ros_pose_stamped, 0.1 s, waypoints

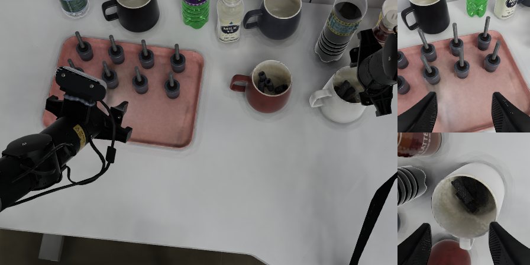R 447 -272 141, 29 2 -96, -90 -32 -28, 50. L 339 169 166, 71 -21 -67, -29 -96 -1, 49. Camera 21 -26 950, 34 4 -94, 12 -99 0
right_pose: {position: {x: 0.4471, y: -0.2717, z: 0.1413}, orientation: {x: -0.805, y: 0.575, z: -0.113, w: 0.095}}
right_gripper: {position: 0.0495}
left_pose: {position: {x: 0.3393, y: 0.1686, z: 0.1655}, orientation: {x: 0.904, y: -0.135, z: 0.403, w: 0.055}}
left_gripper: {position: 0.0492}

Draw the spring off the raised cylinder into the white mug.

finished: true
